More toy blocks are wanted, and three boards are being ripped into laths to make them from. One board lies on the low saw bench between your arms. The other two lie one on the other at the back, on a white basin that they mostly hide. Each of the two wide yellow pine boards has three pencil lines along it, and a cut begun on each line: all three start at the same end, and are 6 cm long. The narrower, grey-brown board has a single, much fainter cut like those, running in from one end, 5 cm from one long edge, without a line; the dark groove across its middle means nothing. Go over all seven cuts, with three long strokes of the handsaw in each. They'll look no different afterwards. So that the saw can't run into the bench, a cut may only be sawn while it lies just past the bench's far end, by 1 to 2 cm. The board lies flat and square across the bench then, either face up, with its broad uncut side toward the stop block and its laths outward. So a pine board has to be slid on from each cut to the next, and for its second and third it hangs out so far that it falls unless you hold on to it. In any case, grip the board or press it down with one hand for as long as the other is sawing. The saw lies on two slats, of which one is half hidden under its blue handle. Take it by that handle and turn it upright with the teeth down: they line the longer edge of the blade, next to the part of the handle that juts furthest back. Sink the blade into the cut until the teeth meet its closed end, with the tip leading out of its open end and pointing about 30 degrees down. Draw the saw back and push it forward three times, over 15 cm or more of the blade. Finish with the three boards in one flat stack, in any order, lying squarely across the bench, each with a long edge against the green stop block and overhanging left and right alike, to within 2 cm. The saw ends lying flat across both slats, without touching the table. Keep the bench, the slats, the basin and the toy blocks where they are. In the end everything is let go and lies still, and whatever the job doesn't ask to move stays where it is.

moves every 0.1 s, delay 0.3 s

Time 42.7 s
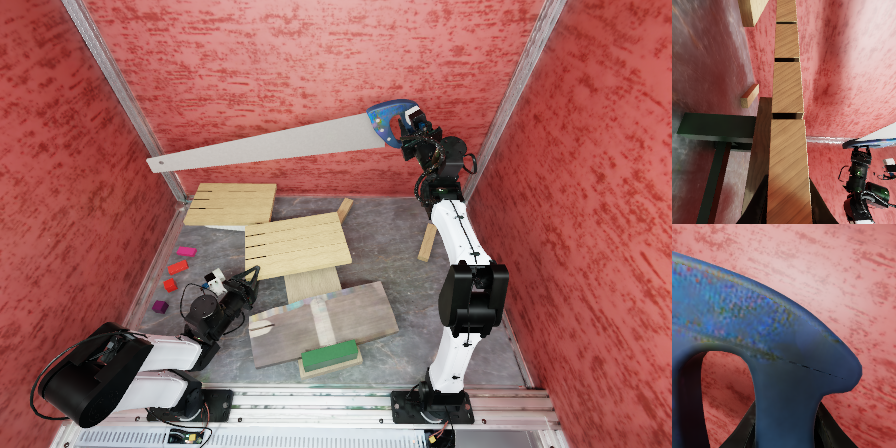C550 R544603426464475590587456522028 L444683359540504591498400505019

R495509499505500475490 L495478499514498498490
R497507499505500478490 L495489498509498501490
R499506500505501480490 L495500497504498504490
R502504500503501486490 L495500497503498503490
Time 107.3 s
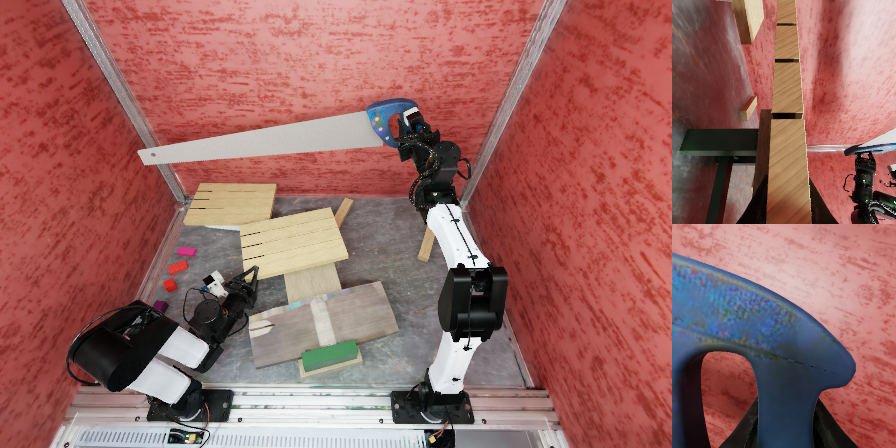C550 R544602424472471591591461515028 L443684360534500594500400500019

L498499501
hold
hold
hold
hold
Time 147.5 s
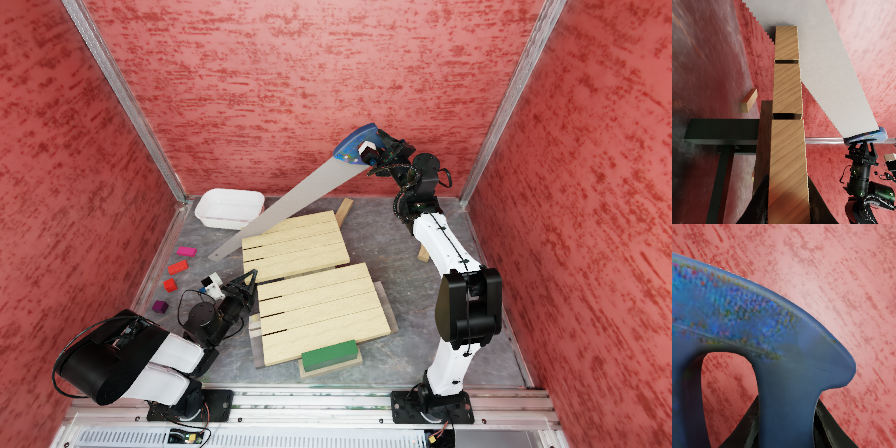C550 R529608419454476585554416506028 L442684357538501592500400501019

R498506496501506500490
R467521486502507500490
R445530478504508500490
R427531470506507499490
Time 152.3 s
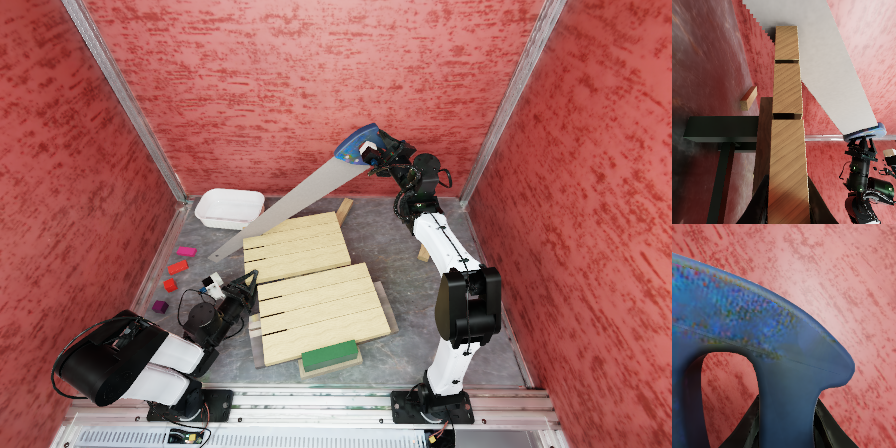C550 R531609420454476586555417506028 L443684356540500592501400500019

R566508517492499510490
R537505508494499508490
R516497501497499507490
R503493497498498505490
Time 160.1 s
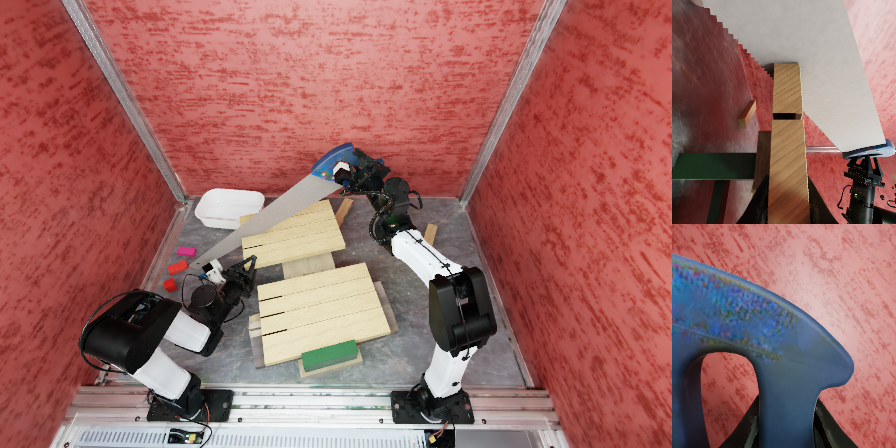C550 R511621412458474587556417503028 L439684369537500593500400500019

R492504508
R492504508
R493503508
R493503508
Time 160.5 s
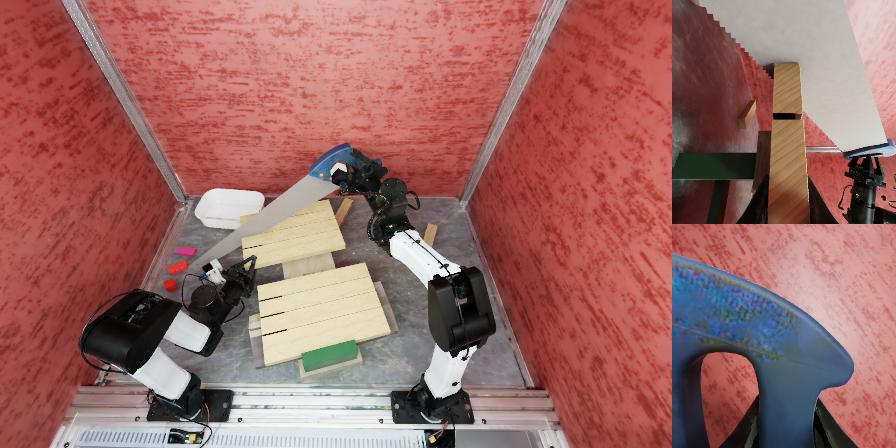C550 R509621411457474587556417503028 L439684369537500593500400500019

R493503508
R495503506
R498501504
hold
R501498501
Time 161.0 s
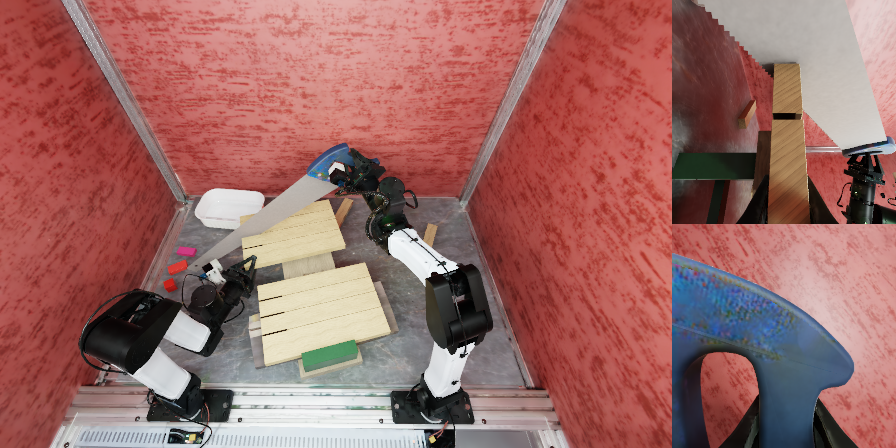C550 R508622413456474586556417504028 L439684369537500593500400500019

R501498500
R502498500
R502498500
R502498500
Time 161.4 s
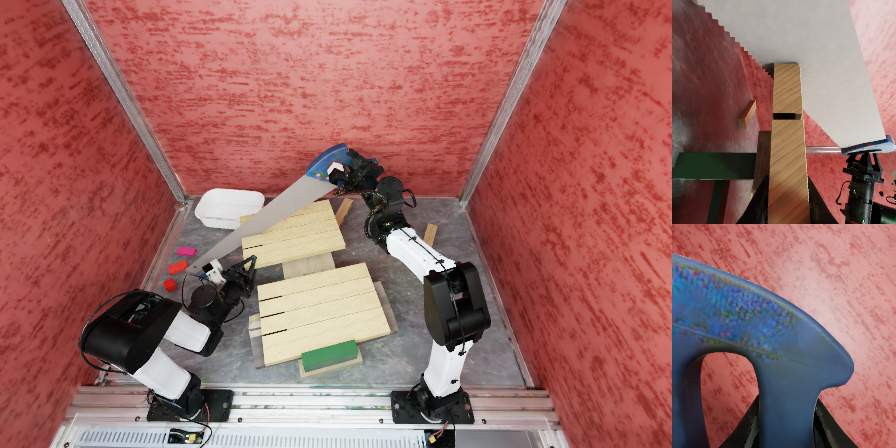C550 R507622413455474586556417505028 L439684369537500593500400500019

hold
R508498503498498498490
R516497506496496497490
R540486515493495497490
R562480522490495498490
R580473526490497499490
R585474527489498500490
R569484523490501501490
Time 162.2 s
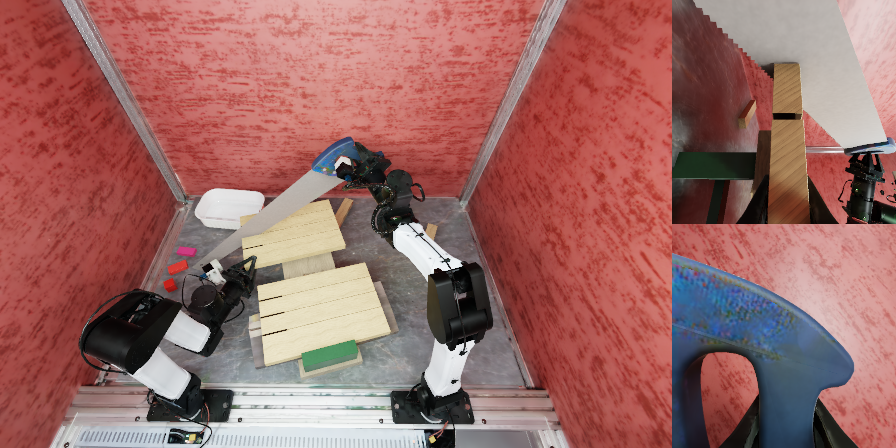C550 R514616416453473584555416504028 L439684368537500593500400500019

R554493519492503501490
R522509509494505501490
R499517502497508501490
R467532492499508501490
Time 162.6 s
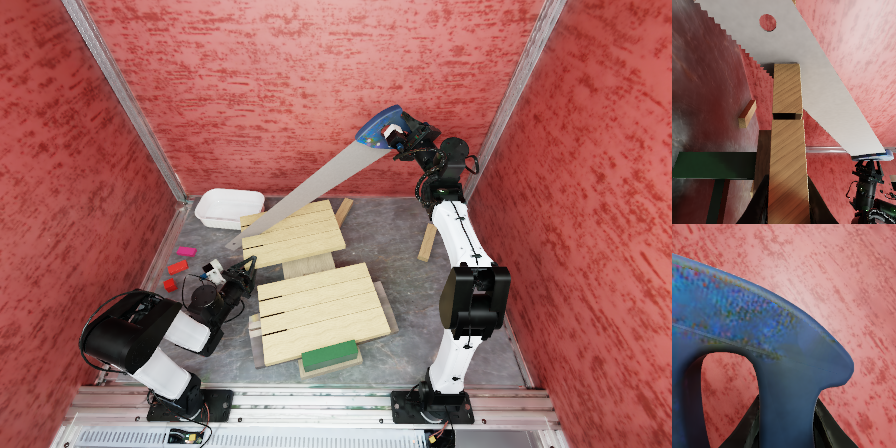C550 R541599422454472584555416502028 L439684368537500593500400501019

R446541484500510501490
R430541475502508500490
R426535470504507499490
R442527475503504498490
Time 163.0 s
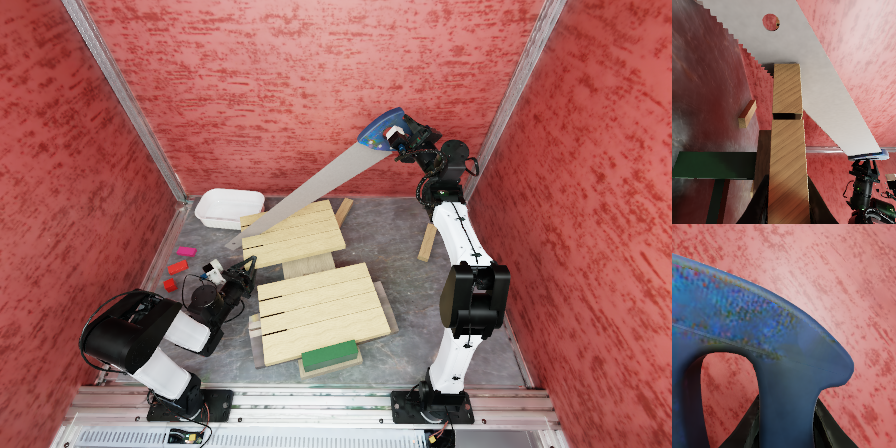C550 R538605422455473585556418504028 L439684368537500593499400501019

R458523481500502498490
R489510493497500498490
R512505503494498498490
R543493514491497499490
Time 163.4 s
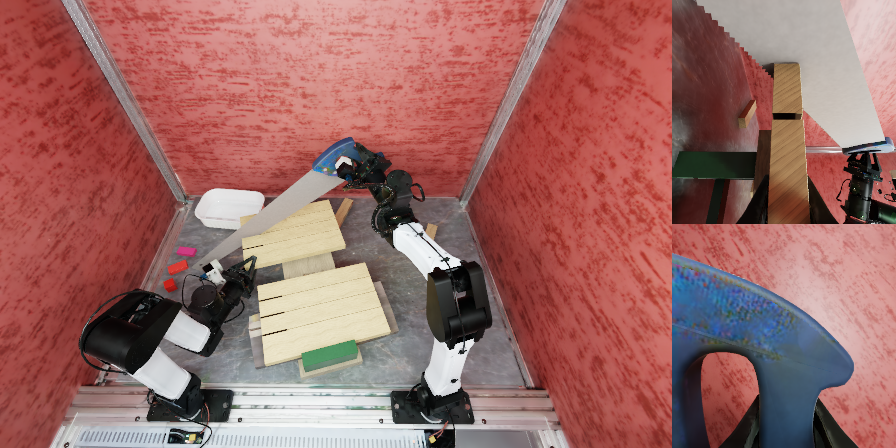C550 R509620415453474584555417504028 L439684368537500593500400500019

R566481521489496499490
R583471525490498499490
R587470525490499499490
R569481520492501500490
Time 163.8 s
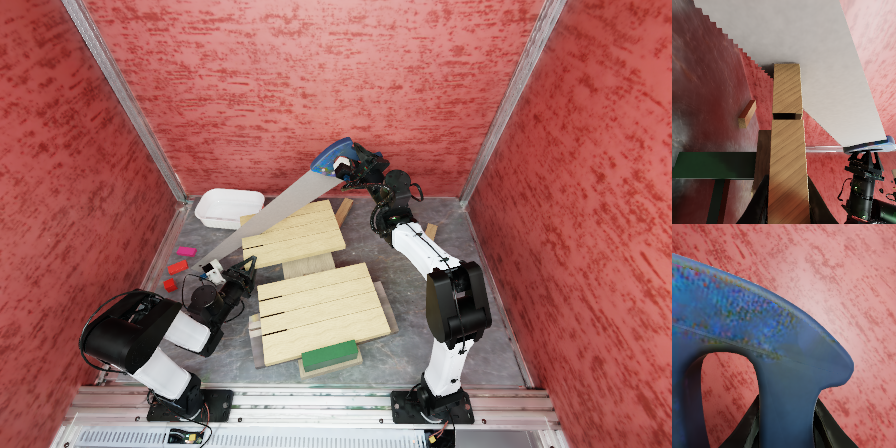C550 R513617416453474584555417505028 L440684368537500593500400500019

R554492518492503501490
R522511510494505501490
R499519503497507501490
R468533493498508501490
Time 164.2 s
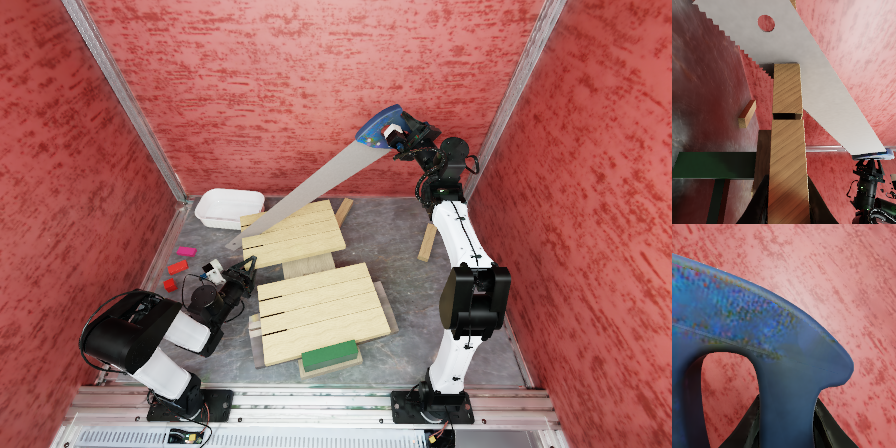C550 R541599422454471584555416501028 L440684368537500593500400500019

R446542484500510501490
R429542475502508500490
R424535470504507498490
R442527475503504498490
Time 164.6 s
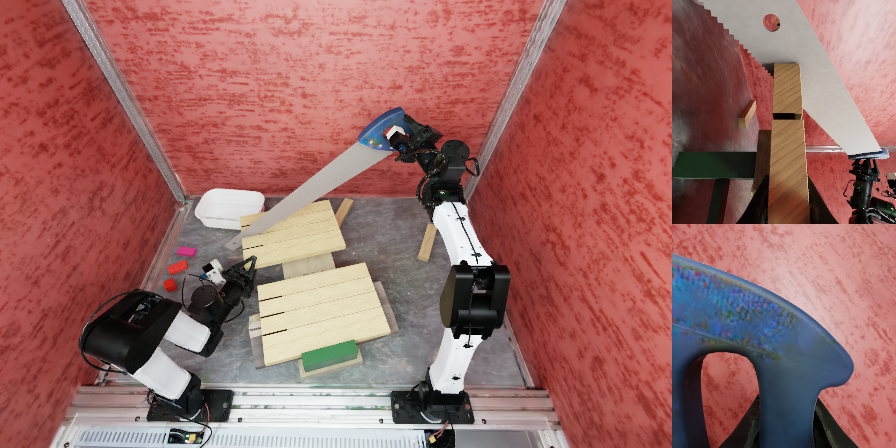C550 R538605422455473585556418504028 L440684368537500593500400500019

R458523481500502498490
R490510493497500498490
R512505503494497498490
R543492513491497499490
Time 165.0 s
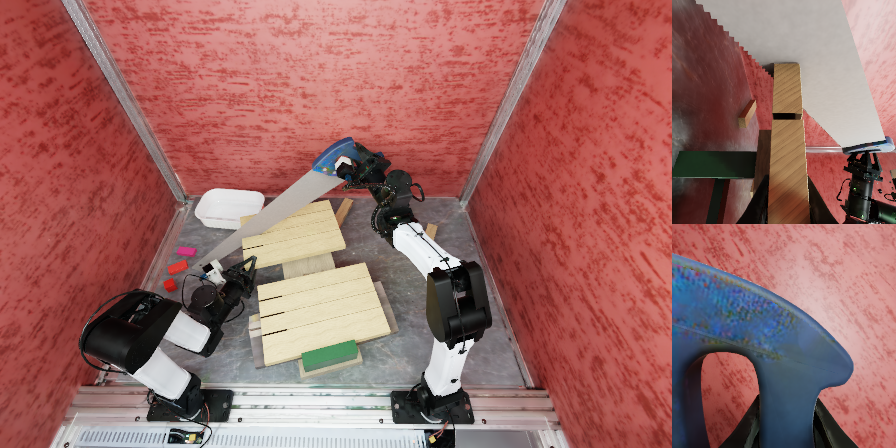C550 R509620415453474584555417504028 L440684368537500593500400501019

R566481521490496499490
R583470525490498499490
R587470525490499499490
R569480521491501500490
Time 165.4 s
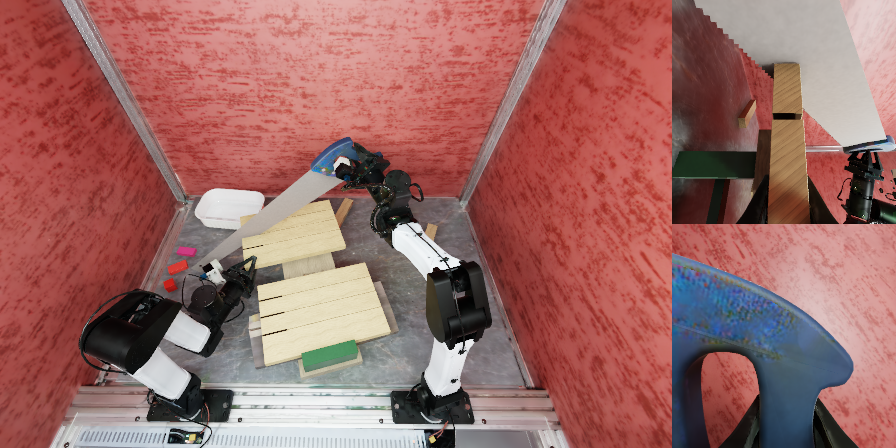C550 R514617416453474584555417505028 L440684368537500593500400500019

R553492518492503501490
R521511510494505501490
R499520503496507501490
R468534493498508501490
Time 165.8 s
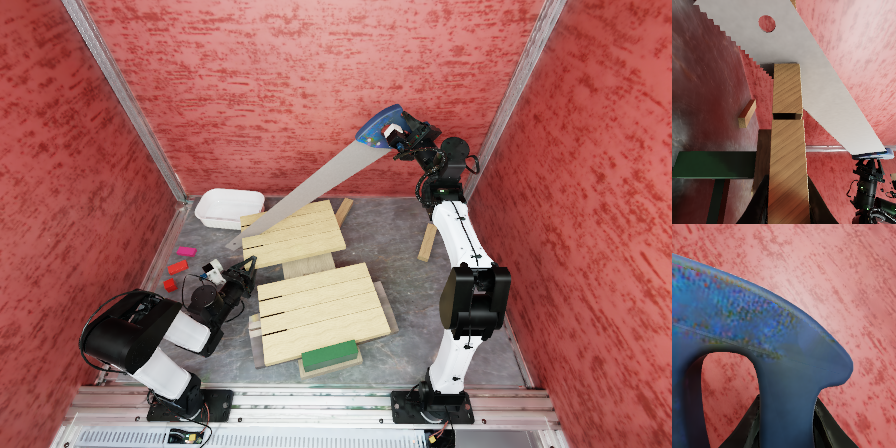C550 R541599422454471584554416501028 L440684368537500593500400500019

R446543484500510501490
R429542475502508500490
R424535470504507499490
R441527475503504498490
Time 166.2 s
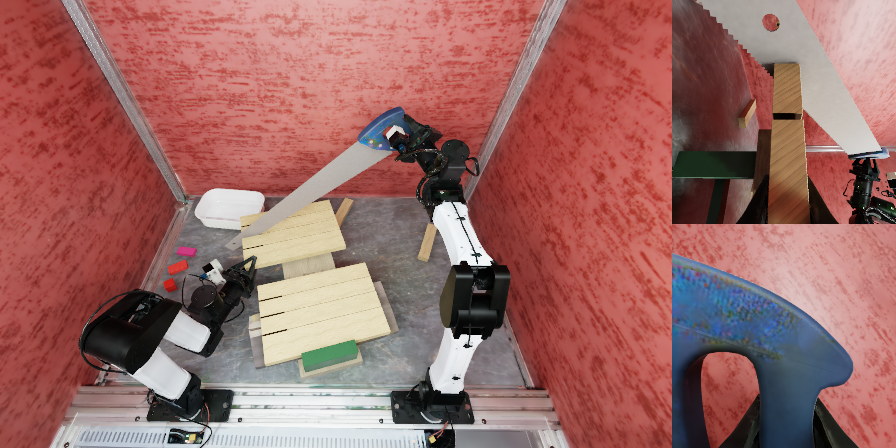C550 R538605422455473585556417504028 L440684368537500593500400500019

R458523481500502498490
R490510492497499498490
R514504502493497499490
R545491513491496500490
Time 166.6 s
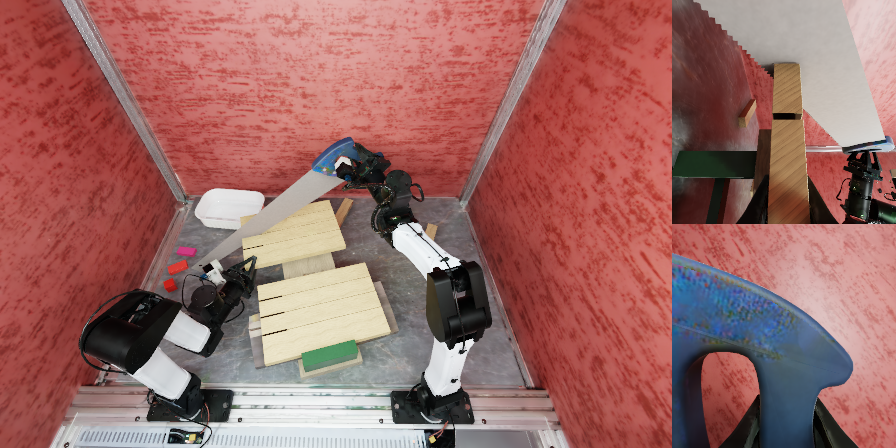C550 R509620415453474584555417504028 L440684368537500593500400501019

R568479520489495500490
R591468525490496501490
R600468527489496503490
R599483530488496506490
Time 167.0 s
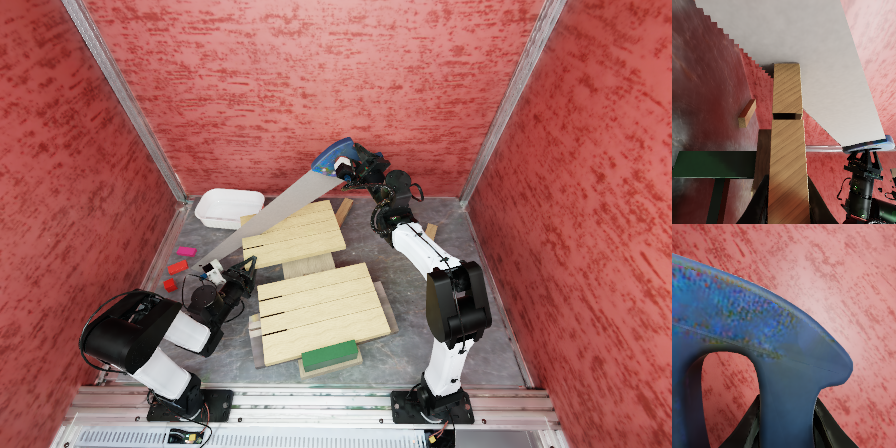C550 R514617417453474584555417505028 L440684368537500593500400500019

R597500533487498510490
R582516530487499511490
R569523526487501511490
R540518517490501509490
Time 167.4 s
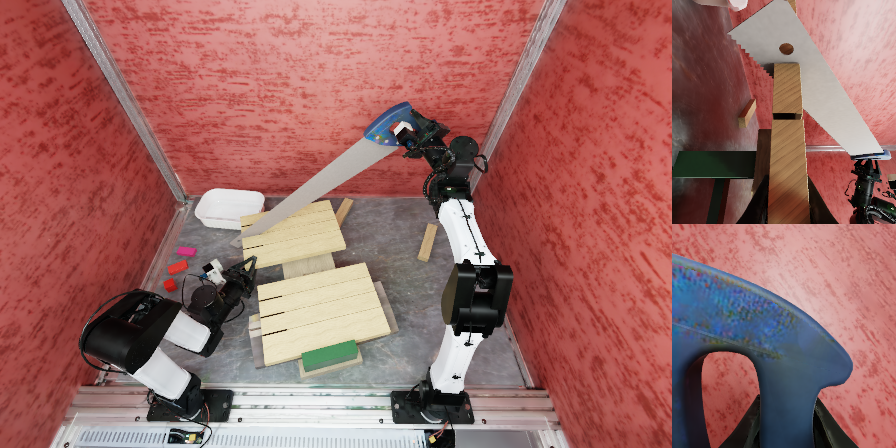C550 R549598423454469583556417501028 L440684368537500593500400500019

R519509509494501507490
R506505504495500506490
R502504503495501505490
R503507505494501505490
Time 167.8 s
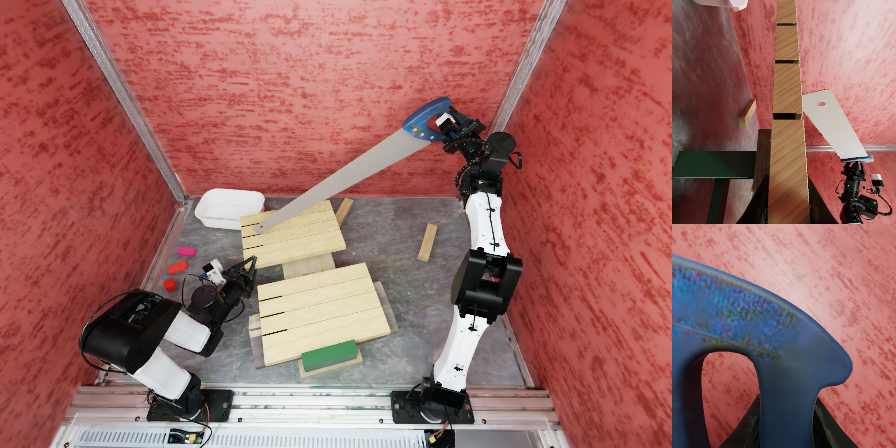C550 R570600430457470585562422504028 L440684368537500593500400500019

R504510506492501506490
R504511507492502506490
R504511507492502506490
R504511507492502506490
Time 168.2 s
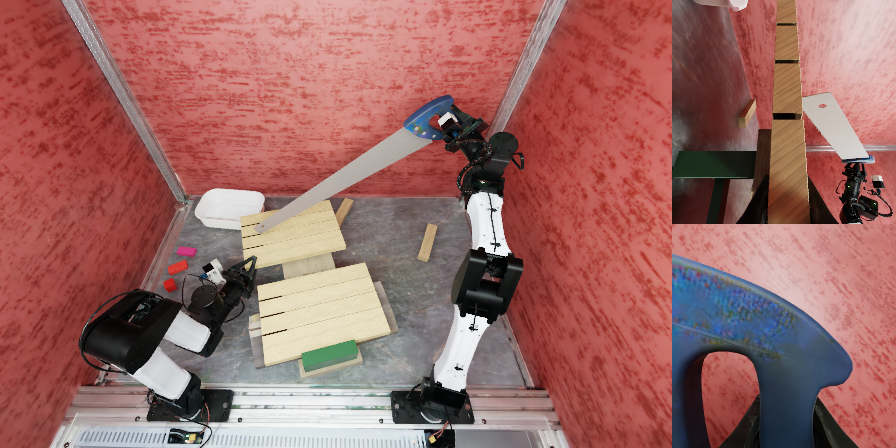C550 R571598429456468584562422503028 L440684368537500593500400500019

R504511506492502505490
R504509505494502505490
R503507504496501503490
R502504502498501502490
R501503500
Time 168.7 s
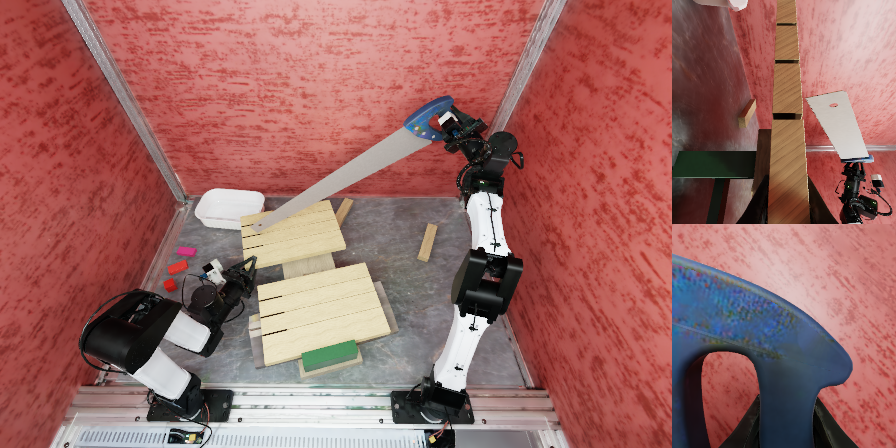C550 R571600430458470586564424505028 L440684368537500593500400500019

hold
hold
R498500498
R498498498
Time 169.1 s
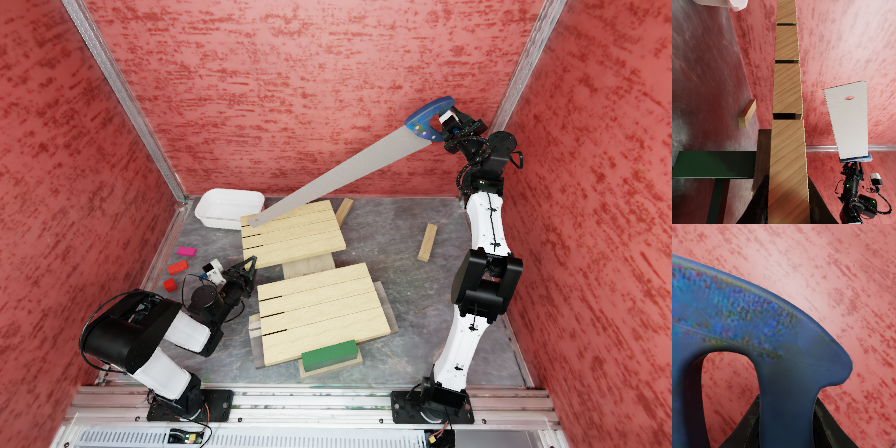C550 R572601431460472587566425506028 L440684368537500593500400500019

R498496498
R498496497
R499496498
R499496498
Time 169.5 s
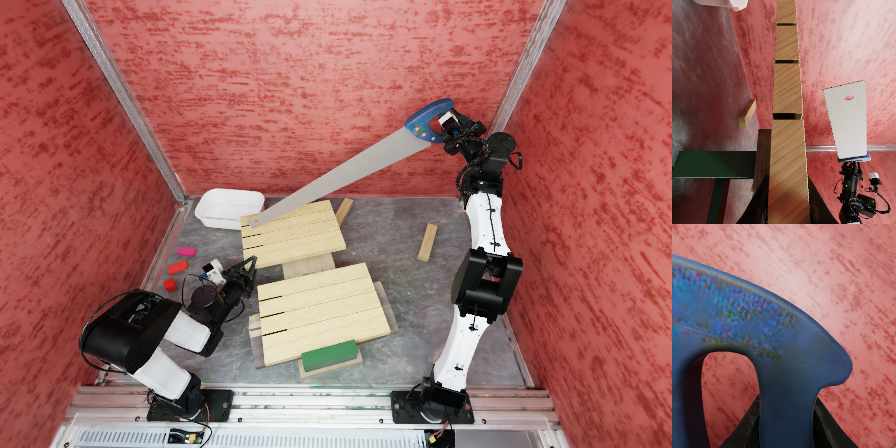C550 R572602431460473587567426507028 L440684368537500593500400500019

R495495496502500499490 L500486500505500498490
R492494495503501498490 L501471501511501496490
R481494492504502498490 L501469506511501496490
R471491487505503497490 L500467510512502496490
R463486482507503496490 L498464522513502496490
R459480479508503496490 L494462532514502496490
R461480479509504496490 L493461532515500495490
R464483481508505496490 L490461527516498495490
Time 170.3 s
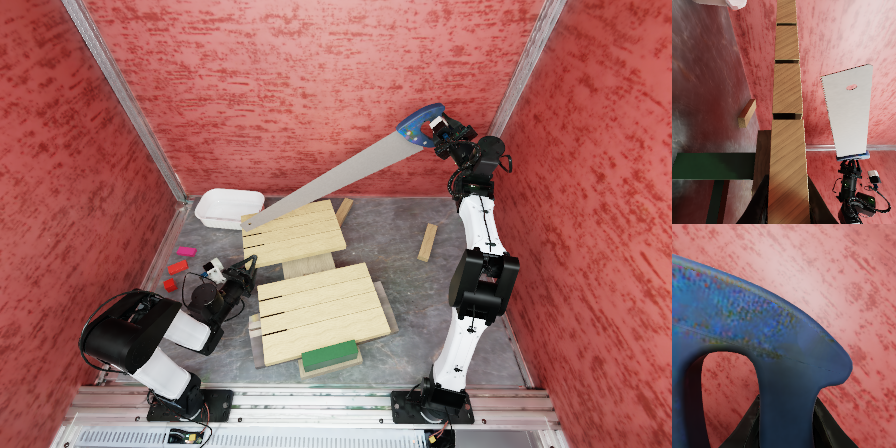C550 R565606431460475588567426509028 L440684370538500592501400500019

R467488483507505496490 L492461515516498495490
R469491485506504497490 L494461508516498495490
R476493488505503497490 L495482504508498498490
R483491489504502497490 L495503504500498500490
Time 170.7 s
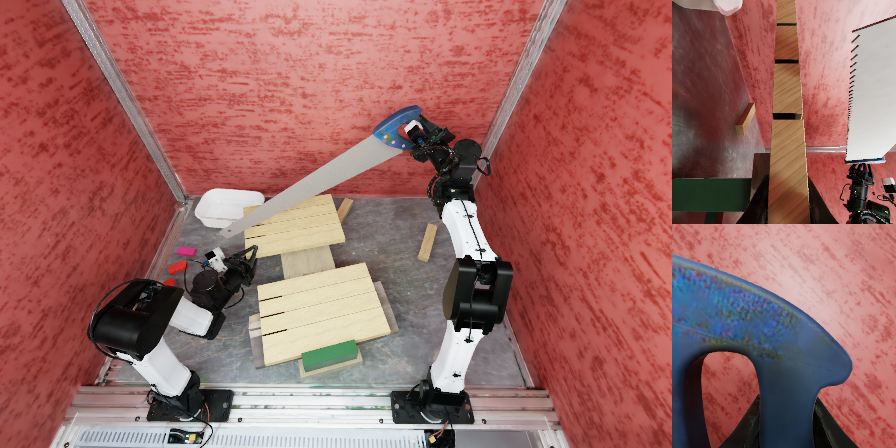C550 R550605426459473587566425508028 L439684378540501592501400500019

R494487491505502498490 L495503504
R501485492506503498490 L495502504
R504485492506502498490 L495501504
R503486493506502498490 L495500504
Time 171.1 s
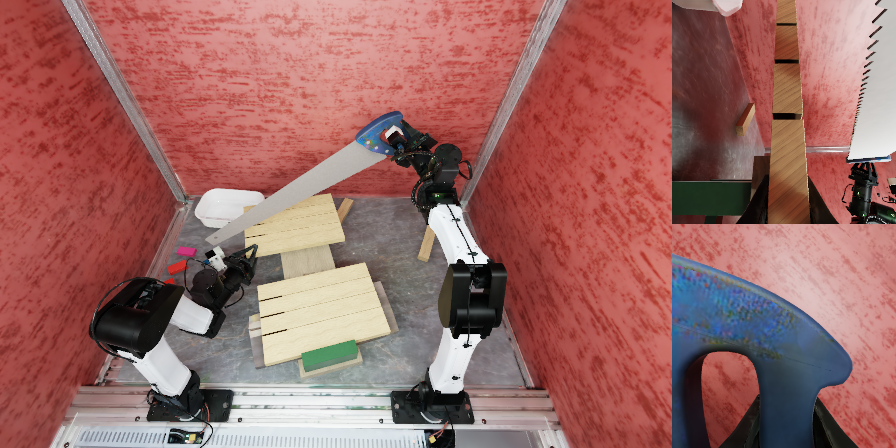C550 R540608424458475587565424510028 L439684378541501591500400500019

R502485492506501498490 L495500504
R502484492506501498490 L495500503
R502485492506501498490 L496500503
R501487494505501498490 L496500503
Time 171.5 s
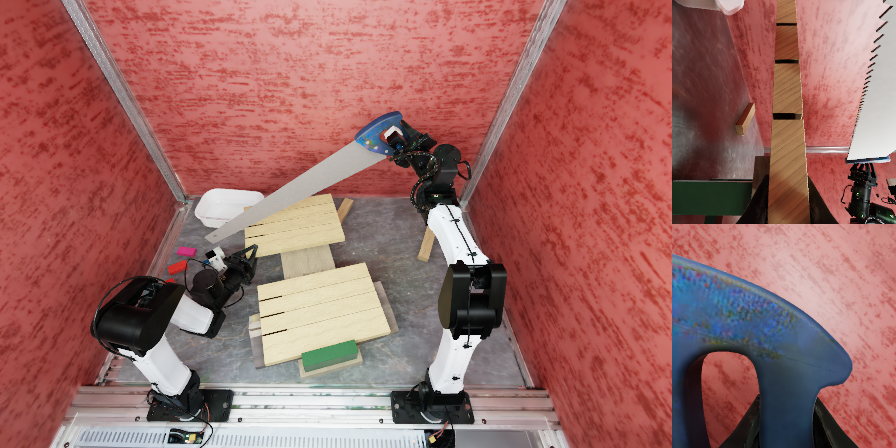C550 R540608424459475588565425509028 L439684378541501591500400501019

R501492496503500499490 L496500502
R500498499 L496500502
R500501502 L496500502
R499503502 L496500502
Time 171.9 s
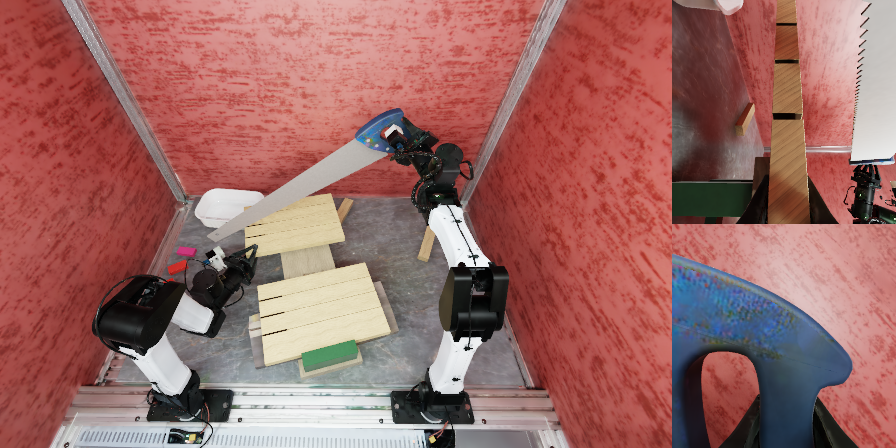C550 R540604422459472587564423505028 L439684379541500591500400500019

R500502502 L496500501
R500503502 L497500501
R499502502 L497500501
R499502502 L497500501
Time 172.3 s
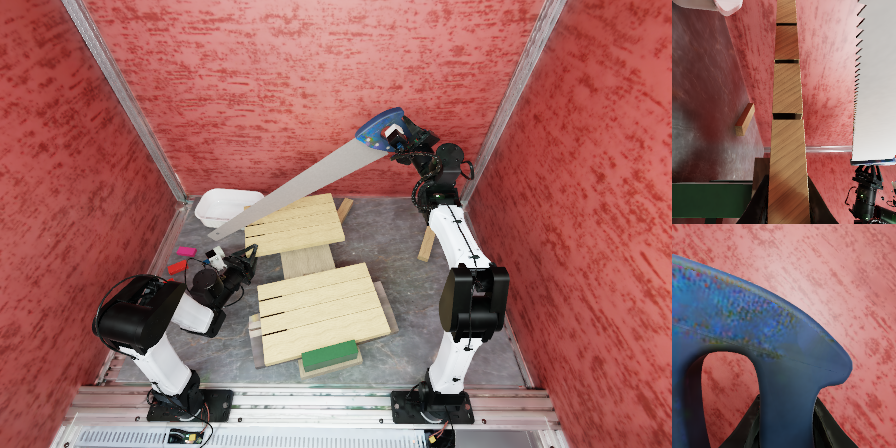C550 R540603422459471587564423504028 L439684379541500591500400500019

R499502502 L497500501
R500502502 L497500501
R499502502 L497500501
R499502502 L497500501
R499502501 L497500501
R500502501 L497500501
R500502501 L498500501
R499502501
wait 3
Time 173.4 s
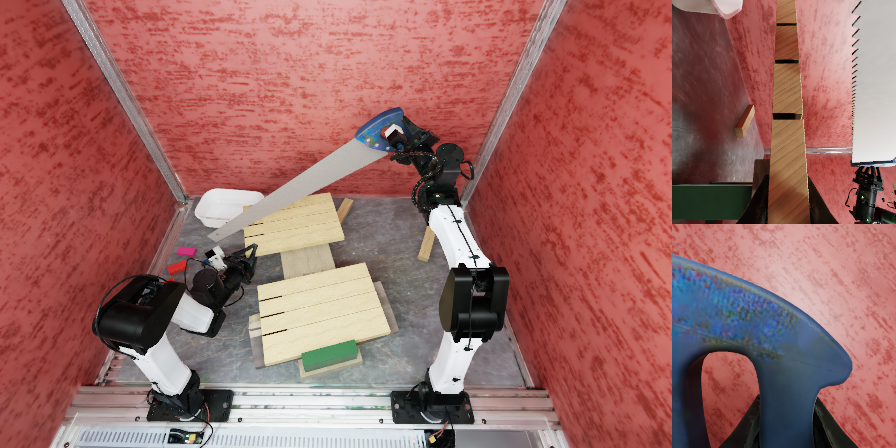C550 R540603422459471587563423504028 L438684379540500592500400500019

hold
R504502503500501498490
R507503504500502496490 L501500501
R506502504501502494490 L500501501
R507502505501502493490
R505503505502502493490
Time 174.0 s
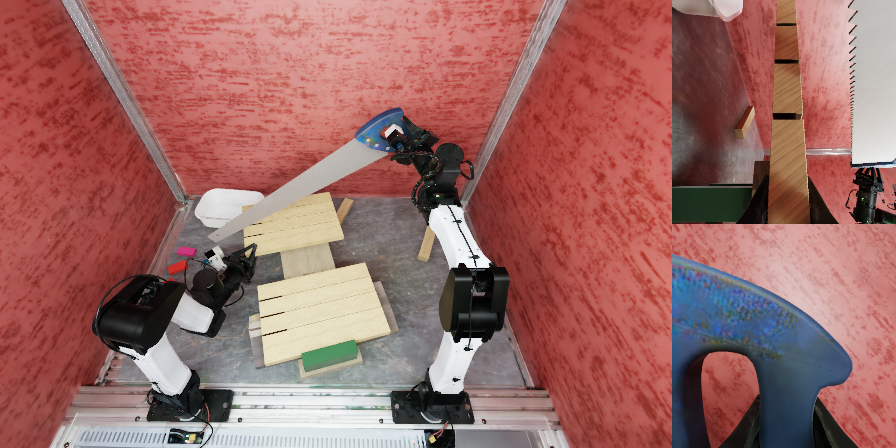C550 R540603422459472587563423505028 L438684379539500592500400500019

R502505505502502494490
R495508501502502496490
R489510498502503496490
R482515493503503497490
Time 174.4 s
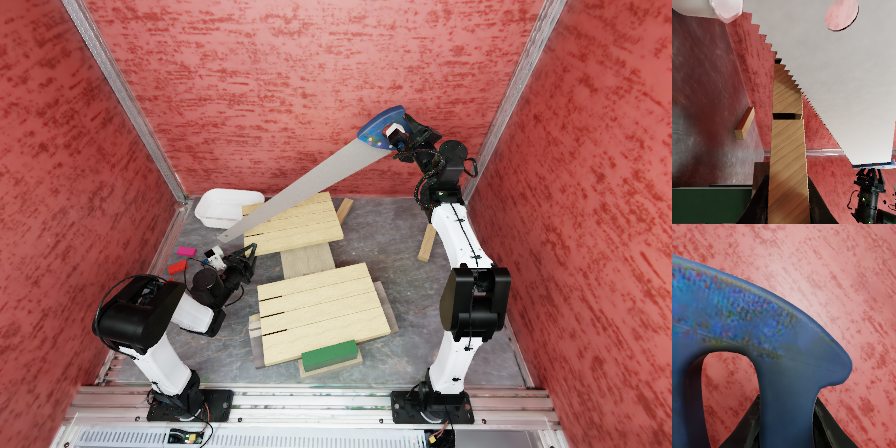C550 R541602422459472587560420502028 L438684379539500592500400500019

R475520487503504497490
R470519480504504497490
R469512474506503496490
R469505471509503495490
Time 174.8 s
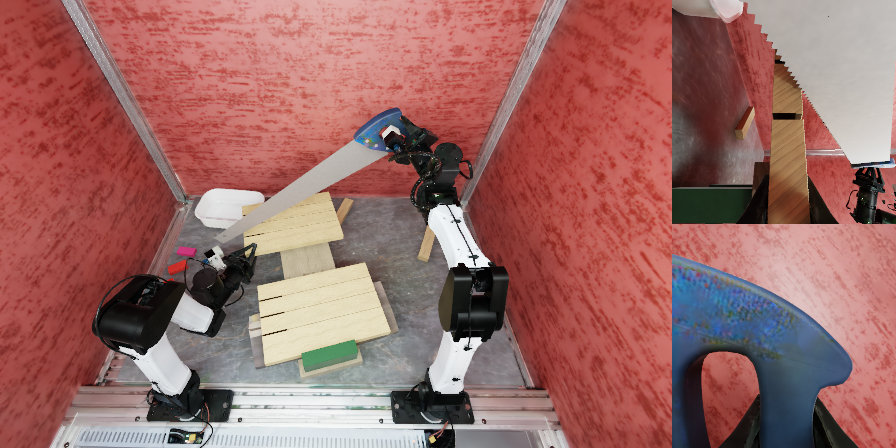C550 R538605422459472587560420503028 L438684380539500592500400500019

R471503471510503496490
R471506472509503496490
R471509473508503496490
R473510477506503496490
